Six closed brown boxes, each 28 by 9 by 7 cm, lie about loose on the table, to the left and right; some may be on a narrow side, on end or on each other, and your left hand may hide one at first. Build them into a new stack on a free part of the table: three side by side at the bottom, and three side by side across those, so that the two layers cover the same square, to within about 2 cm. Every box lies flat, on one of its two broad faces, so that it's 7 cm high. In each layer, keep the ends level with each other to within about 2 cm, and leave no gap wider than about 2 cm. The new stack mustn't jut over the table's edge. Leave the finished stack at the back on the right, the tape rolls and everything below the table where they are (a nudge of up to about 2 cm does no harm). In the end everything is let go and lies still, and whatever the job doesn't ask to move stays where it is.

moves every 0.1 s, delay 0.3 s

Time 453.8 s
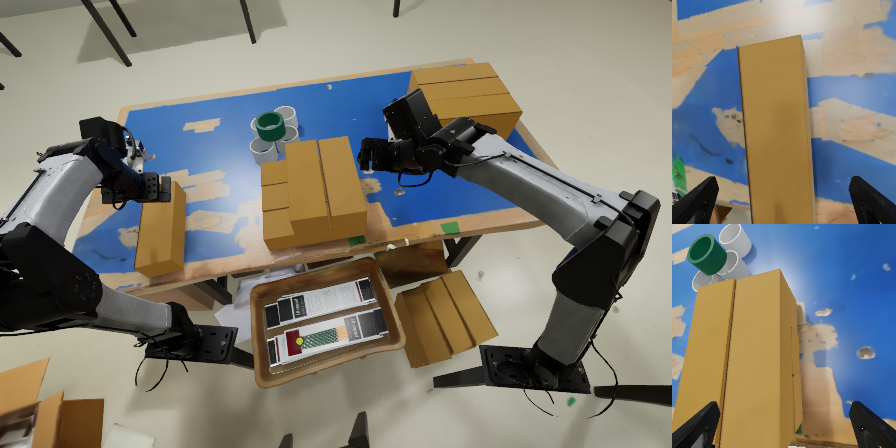C558 R525622371468573561594530513094 L370644361469590531595525521094

R555516479491503489500 L490520498498495502500
R546516483491503490500 L492518497497496502500
R546513482492503490500 L493513497498497502500
R546514481491502490500 L494505498499497502500
R554517477490503489500 L494502498500497502500
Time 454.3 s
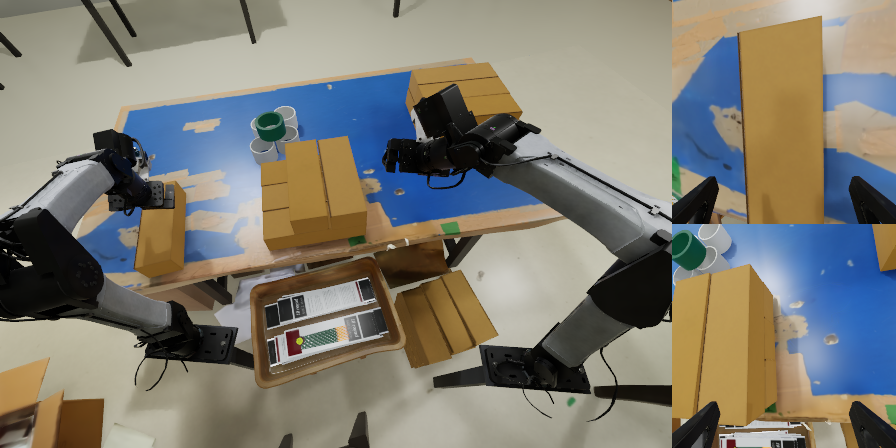C558 R538619367473575560596527511094 L367651361467590528594527523094

R546517481491503490500 L495503497499497501500
R545515480491502490500 L495503497499497501500
R546516479490501490500 L496503497
R553517476489502489500 L498503498
R544518480489502490500 L499502499
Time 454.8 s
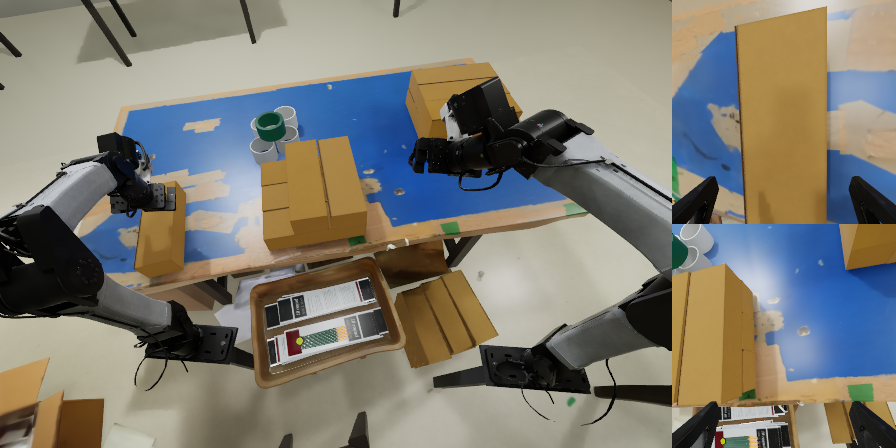C558 R550615362476576560597523509094 L366651361466590527593528524094

R542516478490502491500
R543517477489501491500
R551517474488502490500
R541517478489502491500
R540516476489501491500
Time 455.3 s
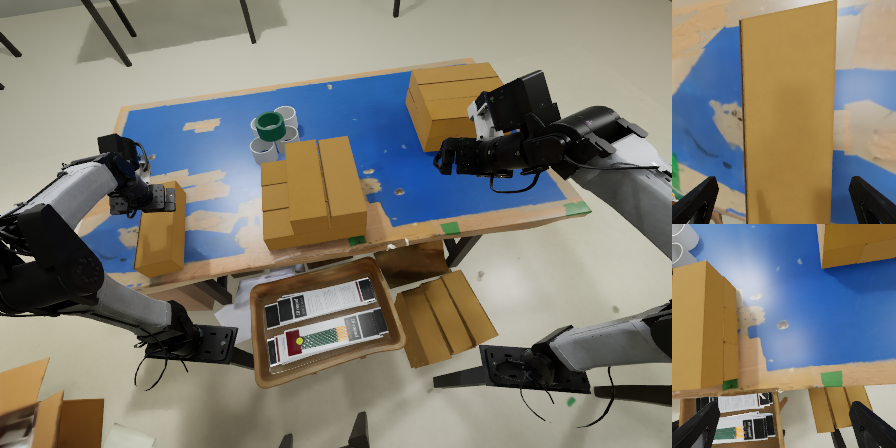C558 R563613357481578559598518507094 L366652360465590526592529525094

R542518475488501491500
R549517473487501491500
R539518477488501492500
R537516476488500493500
R538516475488500493500
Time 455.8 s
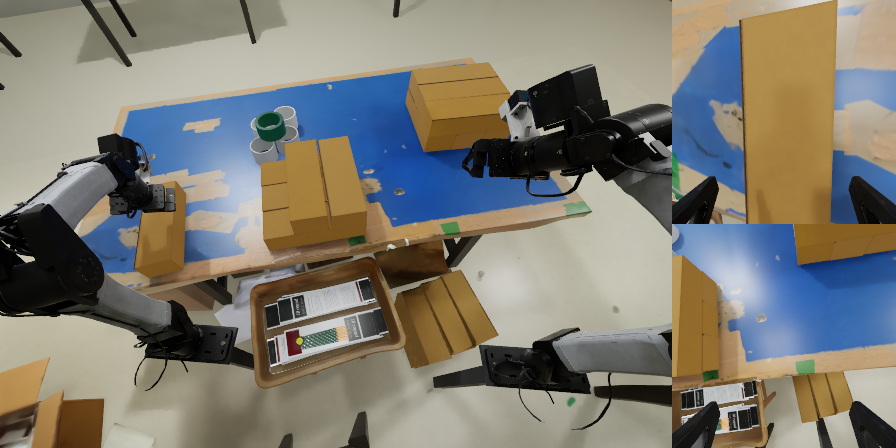C558 R578609352487580559599513503094 L366652360465590526592529525094

R546514473488501493500
R549510471488501493500
R547508470488500493500
R544507470488499493500
R541506472489499494500
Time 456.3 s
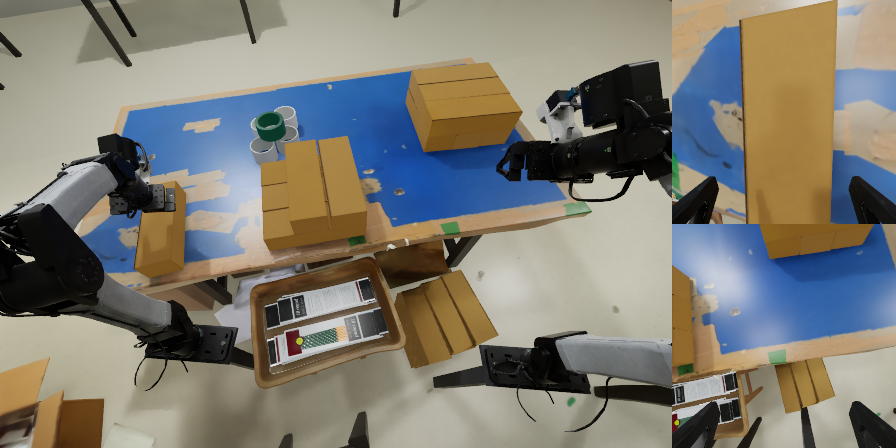C558 R593607347494582557600508500094 L366652360465590526592529525094

R536506474490500496500
R530506477491500497500
R523508480491499498500
R517509482491499499500
R514509484491500499500
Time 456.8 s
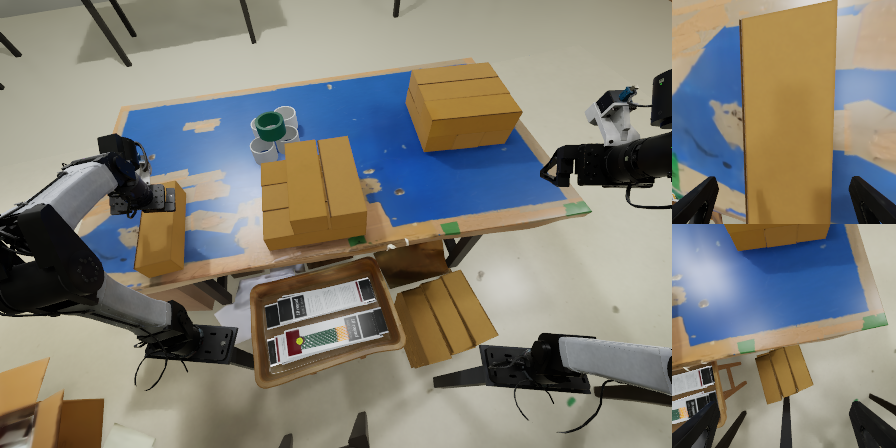C558 R610604341501584555600501496094 L366652360465590526592529525094

R513509486492501500500
R512510487492502500500
R512511488492502501500
R511511488492502501500
R512510489493503501500
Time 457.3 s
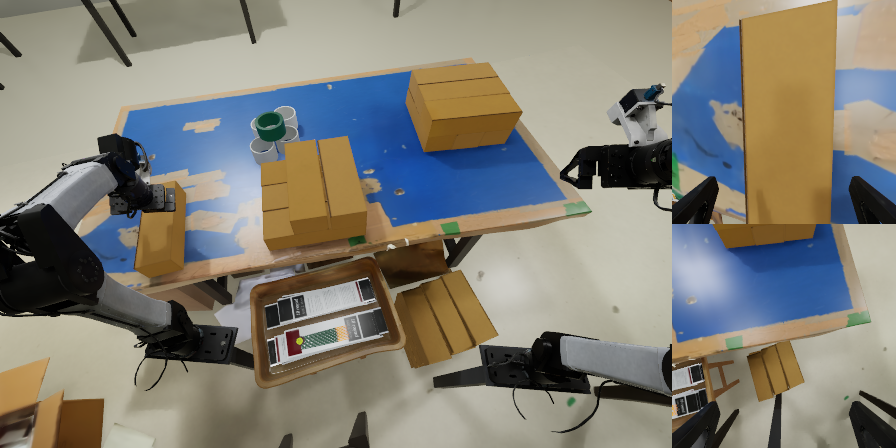C558 R615602339504584555600498496094 L366652360465590526592529525094

R510510489492503501500
R507511490492502502500
R505512491492501502500
R504514491492501502500
R504515492491501502500
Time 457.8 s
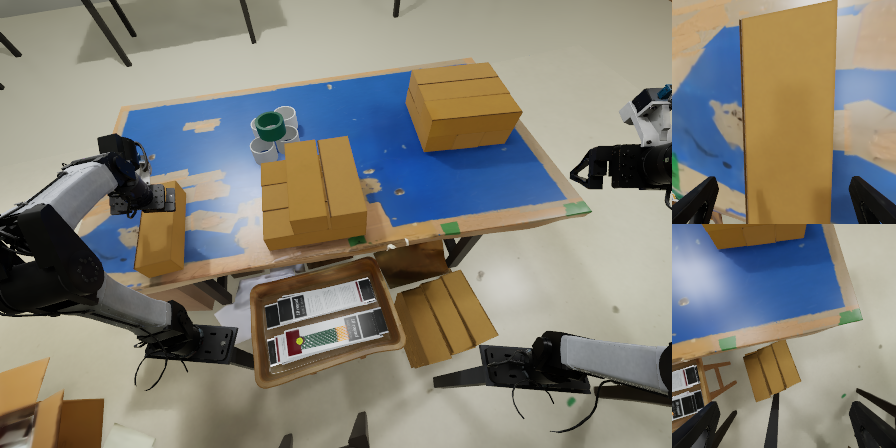C558 R618601338505583555600497494094 L366652360465590526592529525094

R503515492491501502500
R503515492491501502500
R503514493492501502500
R502511496494501502500
R501507498497500501500
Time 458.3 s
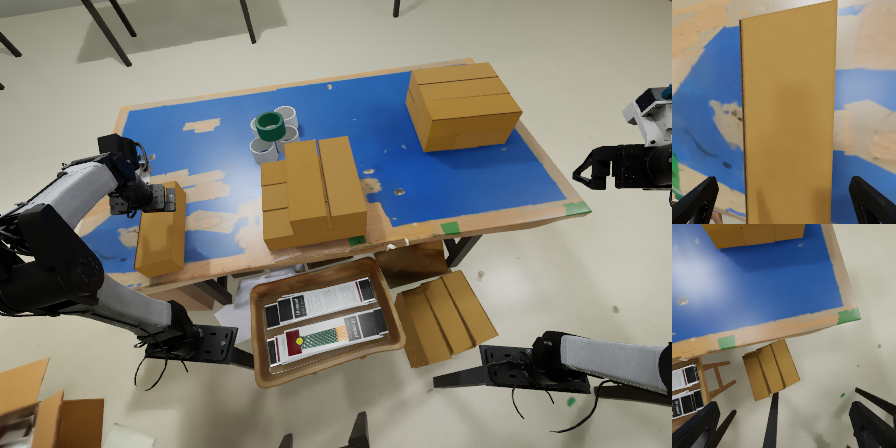C558 R618602336505585552600498494094 L366652360465590526592529525094

R499504499
R499502500
R500502500
R500502500
hold
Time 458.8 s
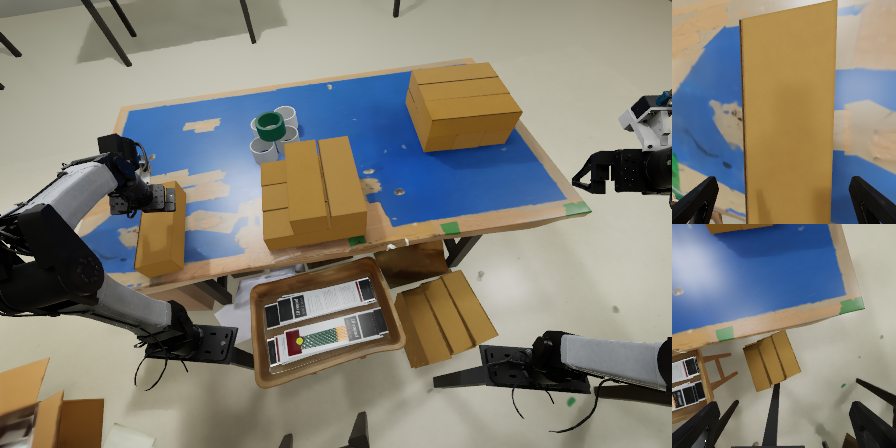C558 R619604336504587549600499494094 L366652360465590526592529525094

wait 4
L500511501500501502500
L500521502500501503500
L500533501
L499539500499501502500
L493529499
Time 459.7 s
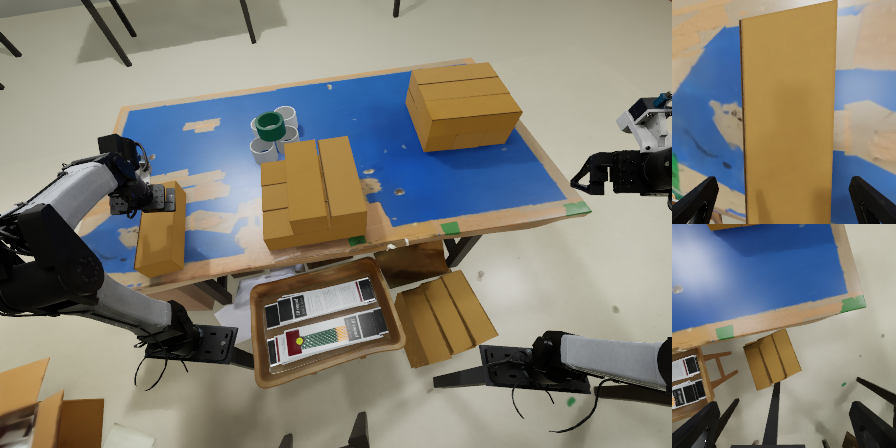C558 R619605336504587548600499494094 L366655360465590526592529525094

L487518499501502502500
L485507501503502499500
L487504502503502496500
L492503506506503489500
L493501510508503484500
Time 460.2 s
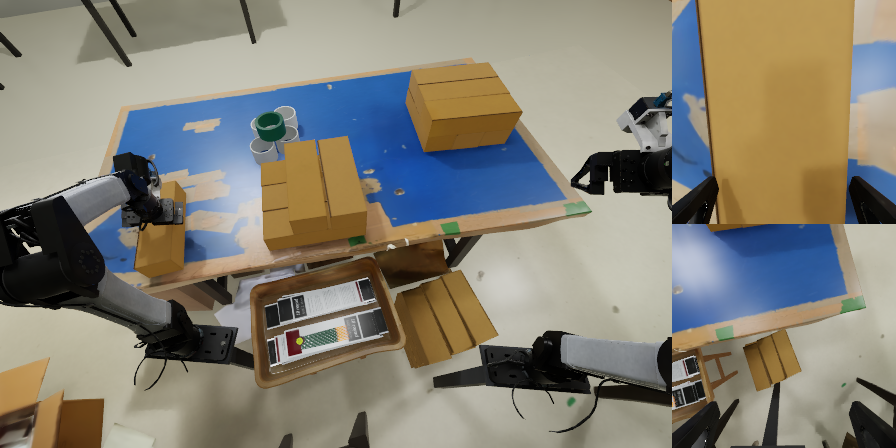C558 R619605336504587549600499494094 L363665358466591524593528524094

L491504509509502481500
L491506509509501481500
L494509505507501486500
L496511502504501491500
L497507502503501496482
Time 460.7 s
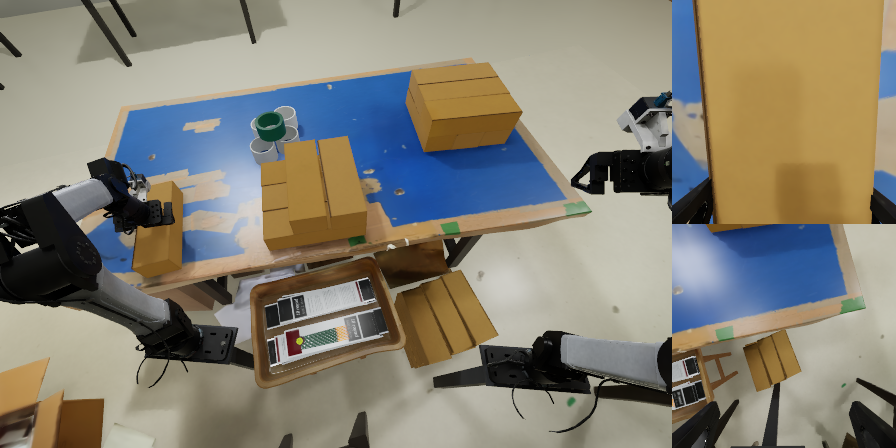C558 R619604336504587549600499494094 L359667358484594530596508526094

L497504503502501499482
L496502502501501501488
L496502502501500502489
L496502502501501502489
L496486500
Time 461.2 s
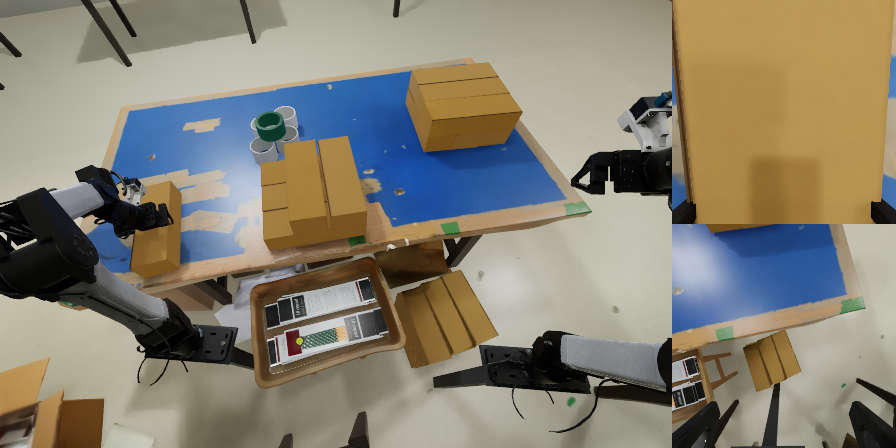C558 R619604336504587549600499494094 L359670358493594532596498527088

L497470499502500503490
L497461500
L498452503503500502490
L498456507505501503490
L498464507506501503490
L500474505505501502490
L501479504504500502490
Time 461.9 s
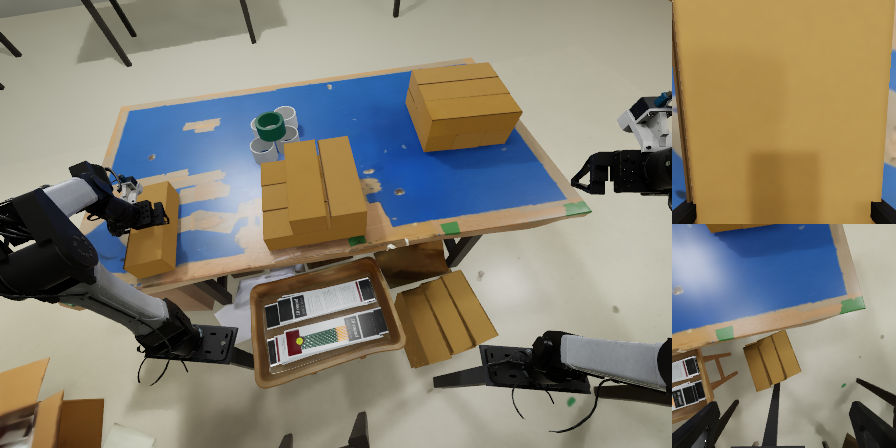C558 R619604336504587549600499494094 L358664357493595529596499527088

L500479506505500502490
L498478508506500503490
L498479509507500503490
L499483507506500502490
L500491505503500501490
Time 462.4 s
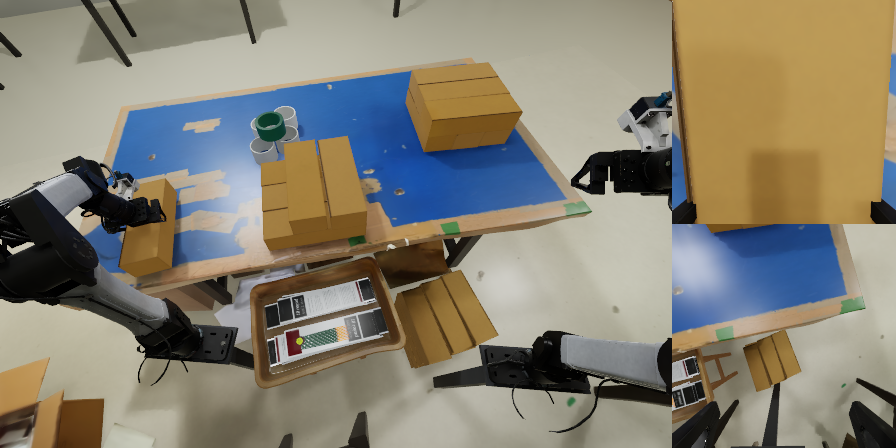C558 R619604336504587549600499494094 L359662356493596529596499527088

L501499503
L502503502
L501504500
L501504500
L501504500
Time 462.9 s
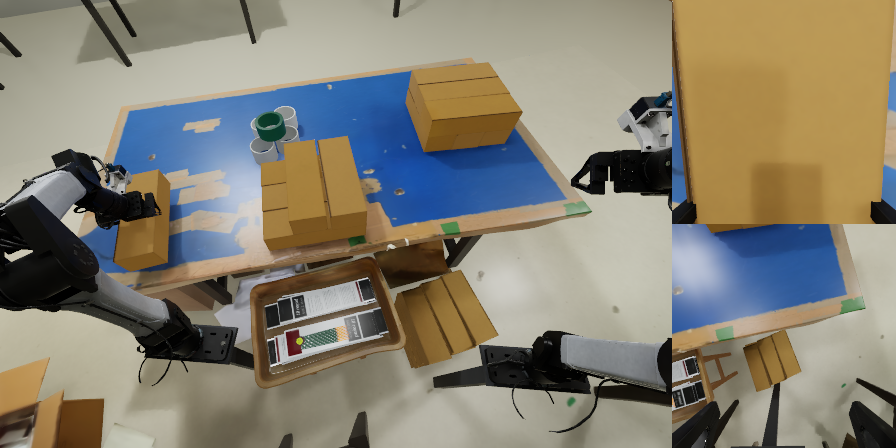C558 R619604336504587549600499494094 L358657358490594534596500527088

L501503500
L501503500
L501503500
L501503500
L501503500
L510500500499500498490
L519496501499499497490
L532492503499499497490
L540488503499498496490
L538485502500498497490
L537482501500497498490
L536481501501497499490
